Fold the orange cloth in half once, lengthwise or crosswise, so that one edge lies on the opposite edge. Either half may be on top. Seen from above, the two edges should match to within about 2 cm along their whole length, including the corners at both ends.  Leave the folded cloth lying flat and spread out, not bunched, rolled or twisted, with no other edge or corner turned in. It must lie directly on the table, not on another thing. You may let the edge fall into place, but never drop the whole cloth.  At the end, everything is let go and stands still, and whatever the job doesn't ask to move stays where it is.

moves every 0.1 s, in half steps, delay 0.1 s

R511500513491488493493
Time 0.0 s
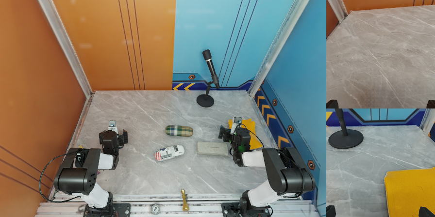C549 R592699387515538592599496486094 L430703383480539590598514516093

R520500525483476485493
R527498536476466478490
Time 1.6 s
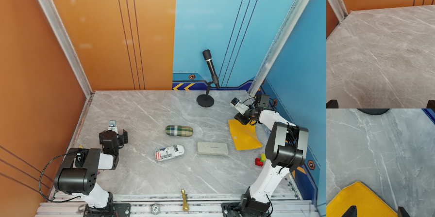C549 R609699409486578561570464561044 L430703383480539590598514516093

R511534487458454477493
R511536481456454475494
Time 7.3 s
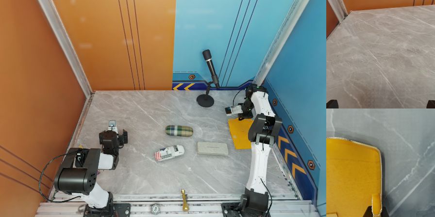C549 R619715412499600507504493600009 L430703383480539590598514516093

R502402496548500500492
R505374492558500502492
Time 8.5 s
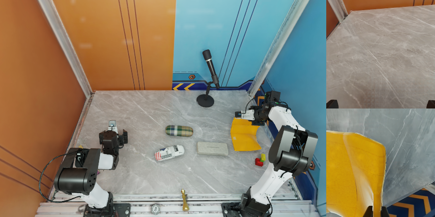C549 R619692396496586550506450586009 L430703383480539590598514516093

R506458496522500498492
R506462500518500499492
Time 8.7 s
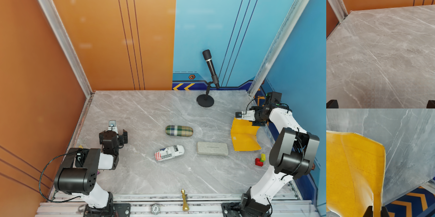C549 R619691395497585553506447585009 L430703383480539590598514516093

R506464506516500499492
R505468508514498497492
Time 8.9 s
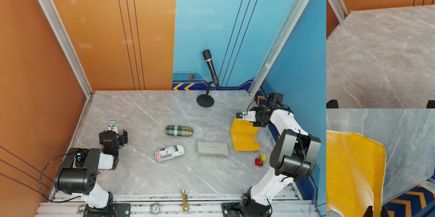C549 R619690395496584555506446584009 L430703383480539590598514516093

R502470506512498497492
R502470506512500497492
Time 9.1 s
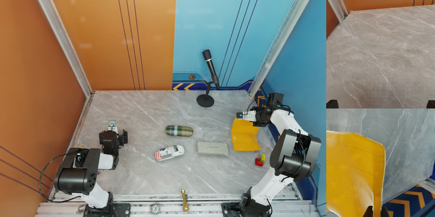C549 R619690395496583555506445583009 L430703383480539590598514516093

R504470506512500497492
R504474506510500497492
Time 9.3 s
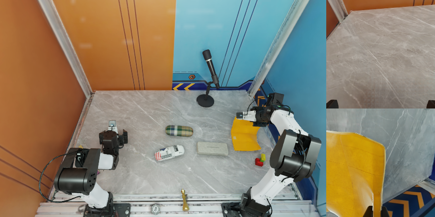C549 R619689395496583556505444583009 L430703383480539590598514516093

R502482504506500498492
R500494502
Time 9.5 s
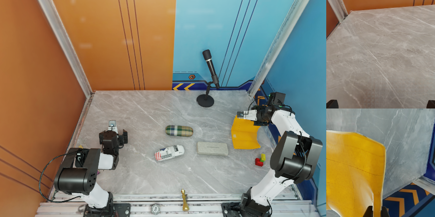C549 R619687395497581559505441581009 L430703383480539590598514516093

hold
hold
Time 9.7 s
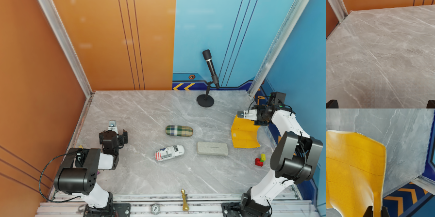C549 R619687396497581559505441581009 L430703383480539590598514516093

R500494472516500501492
R502488444534502503492
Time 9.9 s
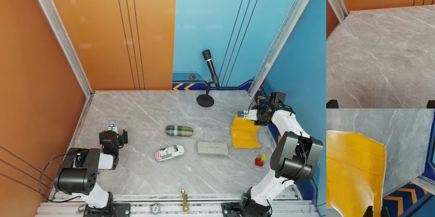C549 R619687395497580560505440580009 L430703383480539590598514516093

R502488424548502502492
R505478433558500502492
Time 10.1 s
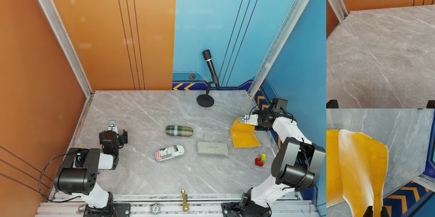C549 R619688388497576564507436576009 L430703383480539590598514516093

R505484454562498499492
R505494460564496499492
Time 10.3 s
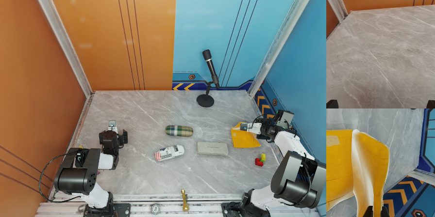C549 R619689380497567574508427567009 L430703383480539590598514516093

R506498469560496499492
R506494475558496498492
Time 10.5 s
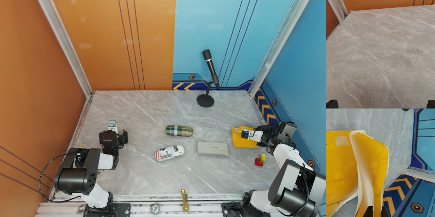C549 R619692374497558582509419558009 L430703383480539590598514516093

R505486490550496496492
R506482494544496497492
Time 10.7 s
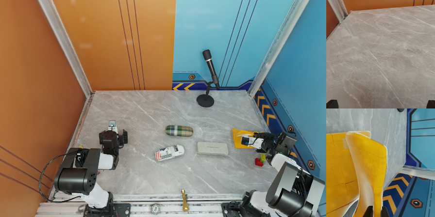C549 R620695371497548587510413548009 L430703383480539590598514516093

R504474504532496496514
R505478510520498498512
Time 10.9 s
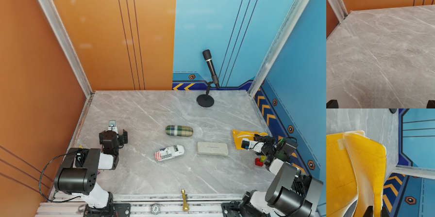C549 R620694369496540592508409540009 L430703383480539590598514516093

R503486512512500501510
R502498506504500504500
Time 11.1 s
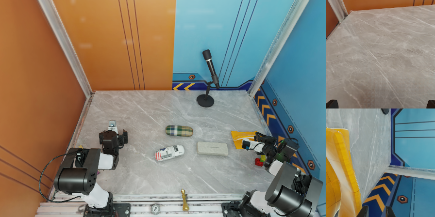C549 R620692370496534594506406534020 L430703383480539590598514516093

R502508504500502506500
R500514502497502508500
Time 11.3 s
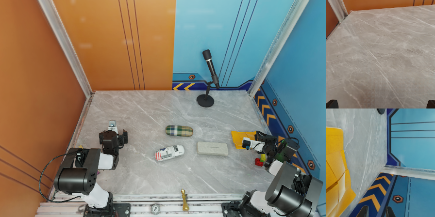C549 R620690371496532595505405532020 L430703383480539590598514516093

R502514494488502507500
R501510488480502503500
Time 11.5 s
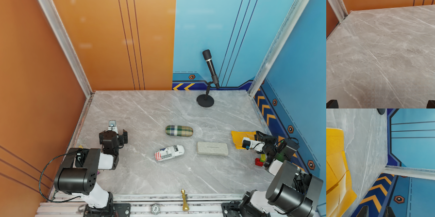C549 R620691371496533594506406533020 L430703383480539590598514516093

R501508484472502502500
R507496485470502496500
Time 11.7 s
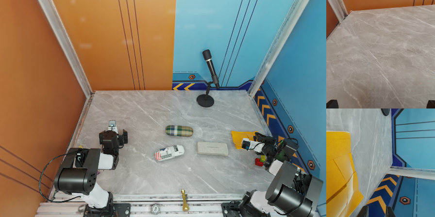C549 R619693370495537593509408537020 L430703383480539590598514516093

R507508487467502494500
R505526486464502497500
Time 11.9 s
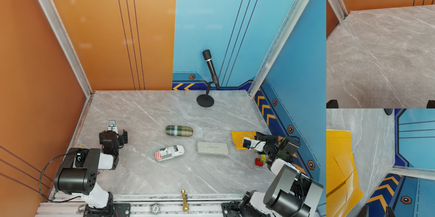C549 R620691369495541591508409542020 L430703383480539590598514516093

R503540484460502497500
R501540486460500497500
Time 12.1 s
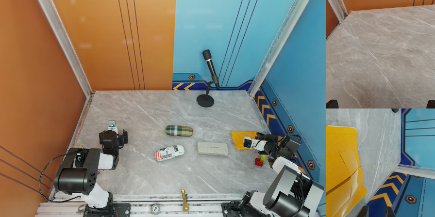C549 R621693368496548588509413548020 L430703383480539590598514516093

R501540492462500497494
R502544494462500495494
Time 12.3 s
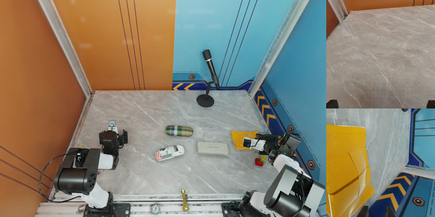C549 R621695368496555583509417555019 L430703383480539590598514516093

R500544496462500495500
R502542498462500495500
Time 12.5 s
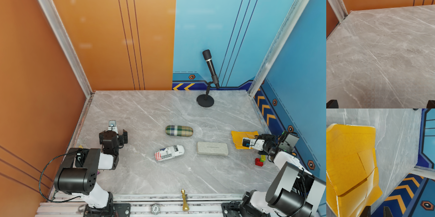C549 R620698368496562579509422562015 L430703383480539590598514516093

R504538498464500495500
R506536496464500495500
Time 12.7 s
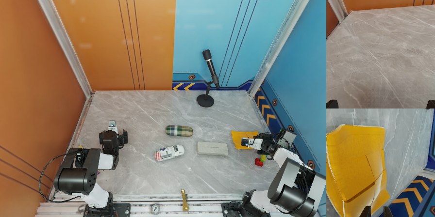C549 R620701369496568573509427568014 L430703383480539590598514516093

R504536496464498495500
R504536496462498495500
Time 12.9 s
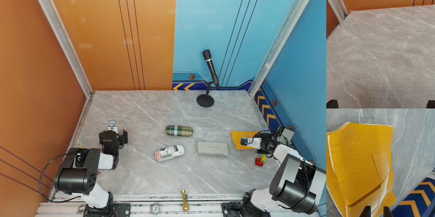C549 R620703369496573568509432573014 L430703383480539590598514516093

R502538494471498494500
R501540490479498494500
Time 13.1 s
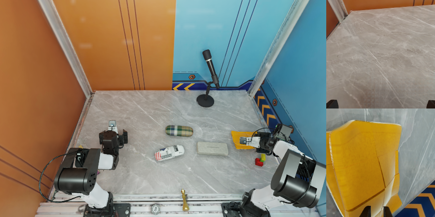C549 R620706370496578563508438578014 L430703383480539590598514516093

R501530486486498495500
R501522488490498495500
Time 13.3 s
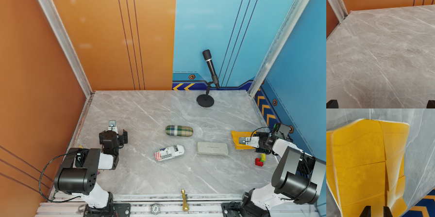C549 R621708370496580560508440580014 L430703383480539590598514516093

R499490484492498497506
R498460478492498497506
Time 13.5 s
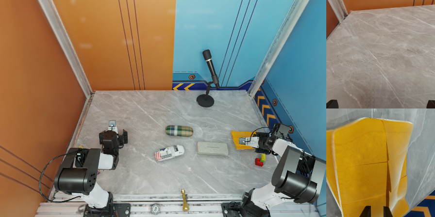C549 R621708370497580559508441580015 L430703383480539590598514516093

R499428464488498497523
R503396454488498495520
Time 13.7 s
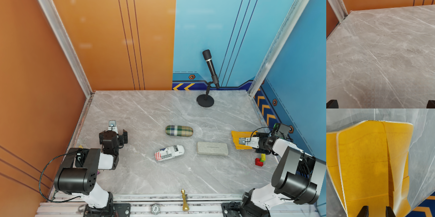C549 R620707368496581558508442581024 L430703383480539590598514516093

R504390442486496495531
R498404422480496498521
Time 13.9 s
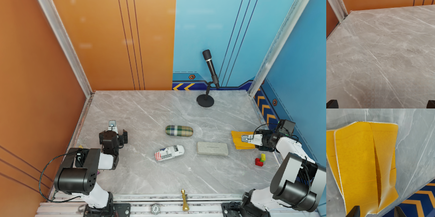C549 R621697367498581559507441580043 L430703383480539590598514516093

R491450430478496500512
R484482447478496502500
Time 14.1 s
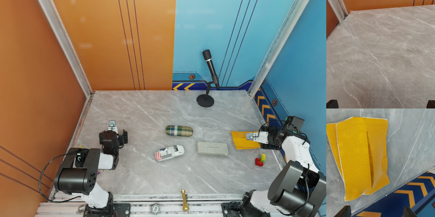C549 R622689364499581559507442581059 L430703383480539590598514516093

R485504463482496503500
R492502477486496501500
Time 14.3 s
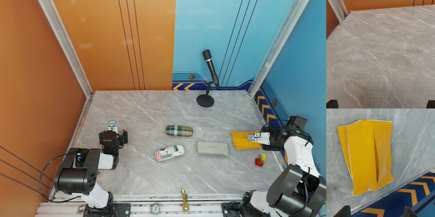C549 R621688361498583555507445583060 L430703383480539590598514516093

R497496484492496499500
R499494488494496496500
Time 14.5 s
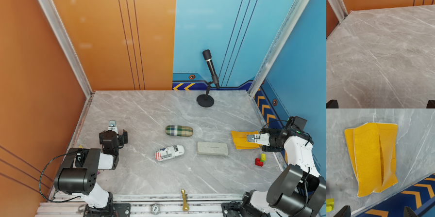C549 R620688360497584553508447584060 L430703383480539590598514516093

R501494492496498496500
R502496494
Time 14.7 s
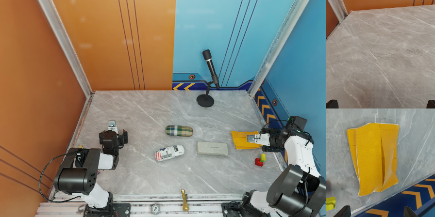C549 R621688359497585553506448585060 L430703383480539590598514516093

R502496496
hold
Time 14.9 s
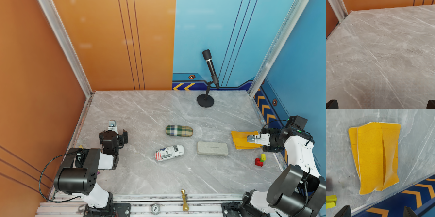C549 R621688359497586552506449586060 L430703383480539590598514516093

R500496502
R500496502
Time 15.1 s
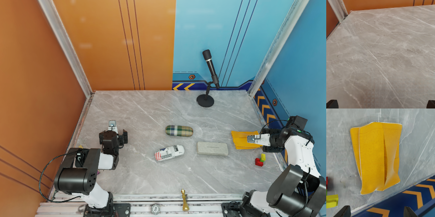C549 R621688358497586551506449586060 L430703383480539590598514516093

R500496502
R500496502
hold
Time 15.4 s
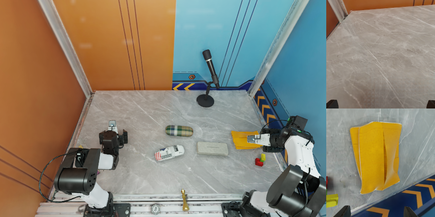C549 R621688358498586551505449586060 L430703383480539590598514516093

hold
hold
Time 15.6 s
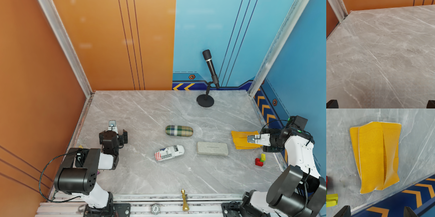C549 R621687358498586551505449586060 L430703383480539590598514516093

hold
hold
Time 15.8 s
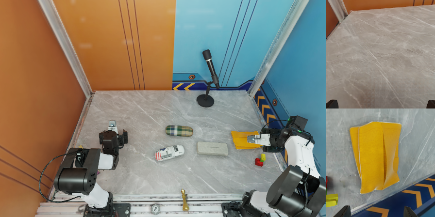C549 R621687358498586551505449586060 L430703383480539590598514516093

hold
hold
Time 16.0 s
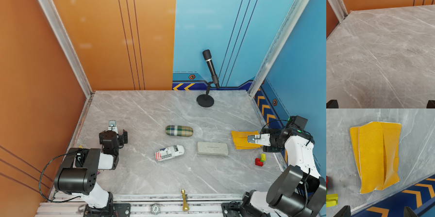C549 R621687358498586551505449586060 L430703383480539590598514516093

hold
hold
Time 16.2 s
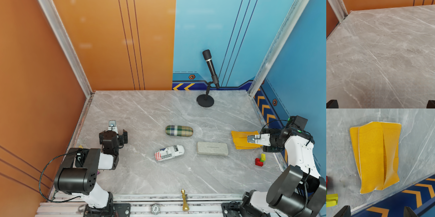C549 R621687358498586551505449586060 L430703383480539590598514516093

hold
hold
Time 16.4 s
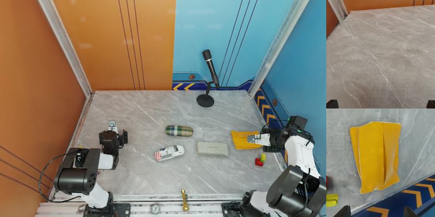C549 R621687358498586551505449586060 L430703383480539590598514516093

hold
hold
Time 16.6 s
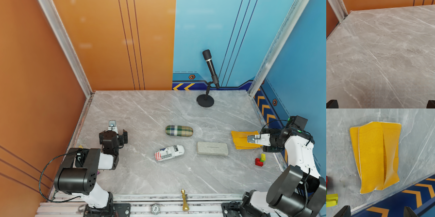C549 R621687358498586551505449586060 L430703383480539590598514516093

done
